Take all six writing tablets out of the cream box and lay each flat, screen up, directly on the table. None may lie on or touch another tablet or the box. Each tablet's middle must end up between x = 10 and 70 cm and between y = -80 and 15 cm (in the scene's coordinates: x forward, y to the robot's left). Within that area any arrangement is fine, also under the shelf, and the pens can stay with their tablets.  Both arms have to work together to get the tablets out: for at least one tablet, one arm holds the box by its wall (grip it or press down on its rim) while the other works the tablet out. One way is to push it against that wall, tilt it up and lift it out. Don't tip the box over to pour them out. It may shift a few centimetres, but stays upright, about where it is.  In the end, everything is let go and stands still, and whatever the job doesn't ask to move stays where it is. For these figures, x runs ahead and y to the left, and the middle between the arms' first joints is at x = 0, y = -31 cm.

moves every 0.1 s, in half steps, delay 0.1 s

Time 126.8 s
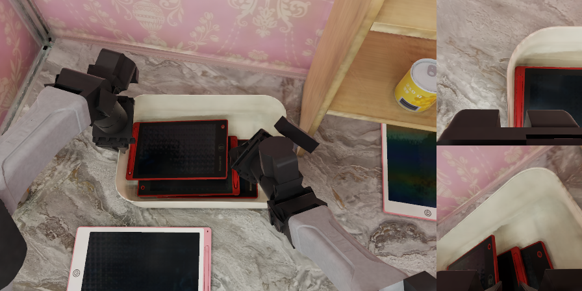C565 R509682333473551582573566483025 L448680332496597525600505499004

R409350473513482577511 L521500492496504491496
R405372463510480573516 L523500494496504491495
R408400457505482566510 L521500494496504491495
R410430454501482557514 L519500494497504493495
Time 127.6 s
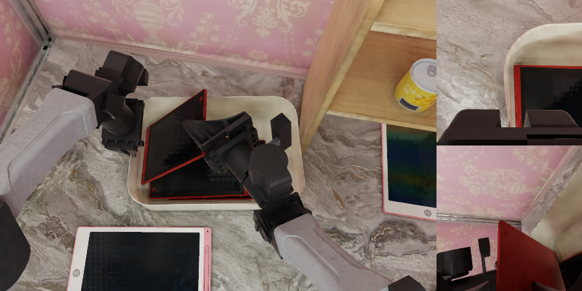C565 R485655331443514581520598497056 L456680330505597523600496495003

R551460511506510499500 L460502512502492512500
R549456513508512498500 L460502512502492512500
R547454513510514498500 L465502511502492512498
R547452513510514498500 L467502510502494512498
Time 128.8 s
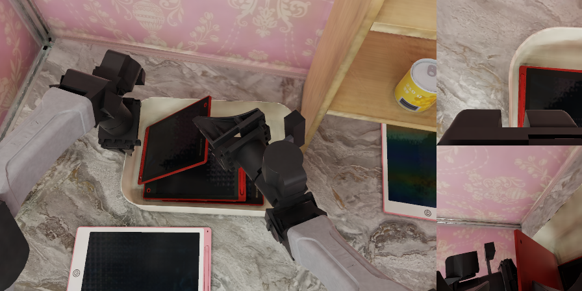C565 R491650331446514583520598497057 L453679330501597524600500496002

R498510500
R498510498
R498508498 L501502496
R498508498 L503502495
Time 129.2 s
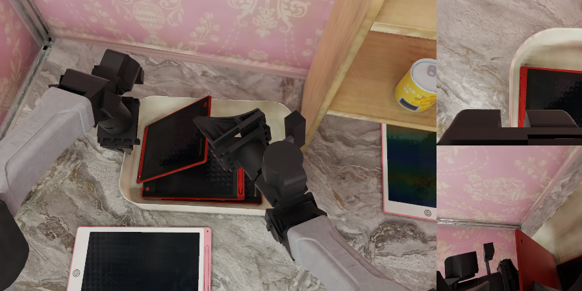C565 R491650331446514583521598497057 L452679331500597525600501497003

R498508498 L505502495
R498508500 L505502495
R498508500 L503502495
R484530499500486478493 L503502495
R471552497500472457493 L503502495
R468556502499462443489 L503502495
R467542508501458443494 L503502495
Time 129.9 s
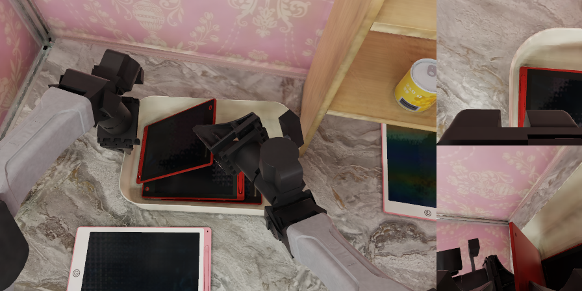C565 R491656330445523581530595493048 L452679331499597525600501497003

R480526510499460451491 L503502495
R490516514498466458495 L503502495
R494506513499474472487 L503502495
R497500517501484482492 L503502495
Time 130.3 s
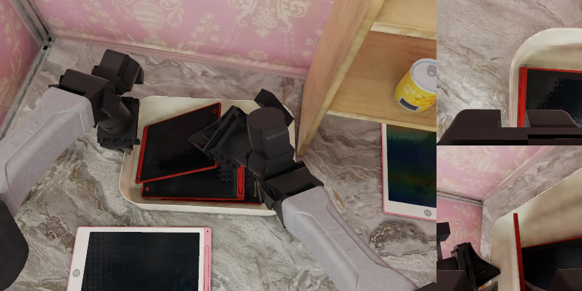C565 R489663330442548565559581493031 L452679331500597525600501497003

R499498516500490492487 L503502495
R499500515502496498492 L503502495
R498502513500496500481 L503502495
R498504513500498502486 L503502495
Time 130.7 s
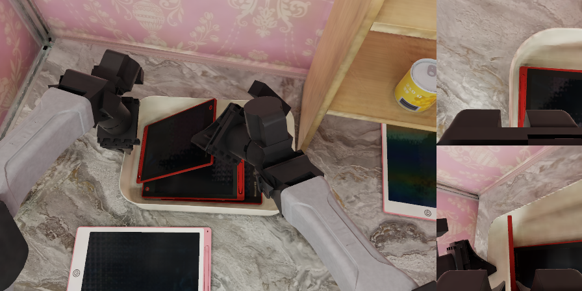C565 R489663330442552563563577496009 L452679331500597525600501497003

R496504513500498502495 L504502497
R496500509
R495498505
R494500501
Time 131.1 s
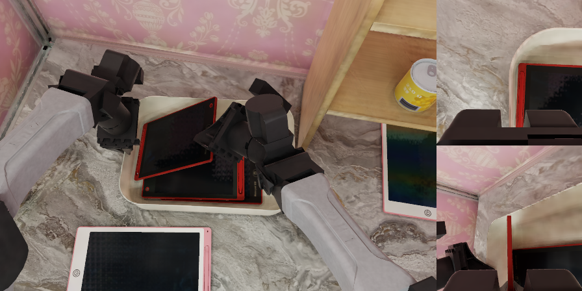C565 R489663332441551563563577496004 L452680331500597525600501497003

R498478498501502504496
R503458495501506506496
R521428484502518510496
R539398472503528516496
R569370444505544517496
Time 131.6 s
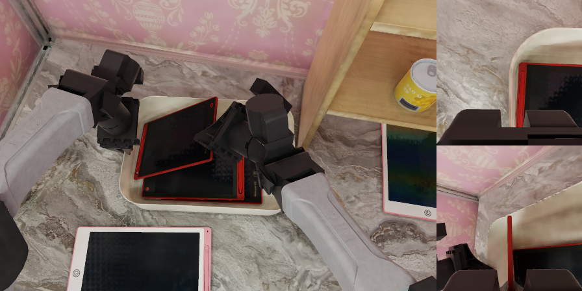C565 R490663331442552563562578493004 L452680331500597525600501497003

R588342428512554518496
R607344410513558516496
R616362402513558514496
R625396397510558510496
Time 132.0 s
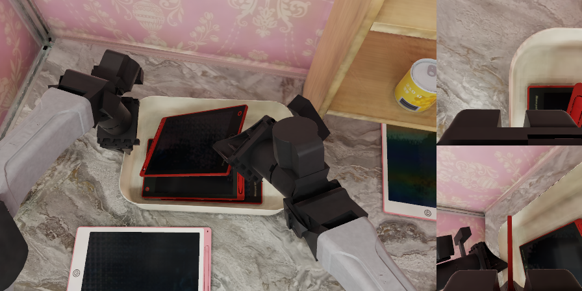C565 R501645318454547575555582482004 L452680331500597525600501497003

R630424394505558507496
R636446390503558506496
R640452390505558505496
R644458393507558507496
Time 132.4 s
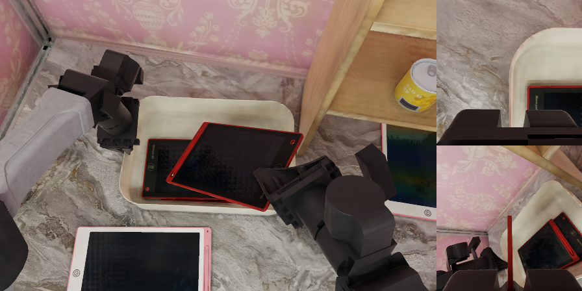C565 R518633300472545585548583472004 L452680331500597525600501497003

R647462394507558507496
R648476400507560505496
R649486404507562505496
R651502418507566505496
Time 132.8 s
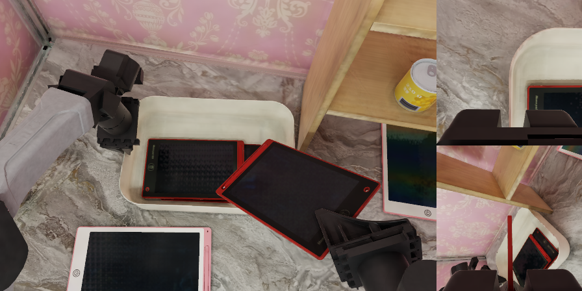C565 R539626283495543590538584462004 L452680331500597525600501497003

R655514429507568505496
R653534456507572505496
R648550476507574505496
R612560501505560503496
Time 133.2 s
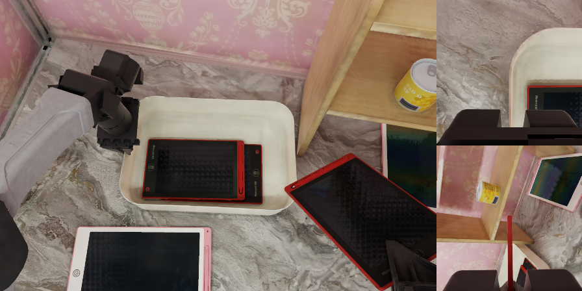C565 R559626274520540589525586456004 L452680331500597525600501497003

R583560517504548501496
R549542511502530502496
R532536498498520502496
R522522488500514502496
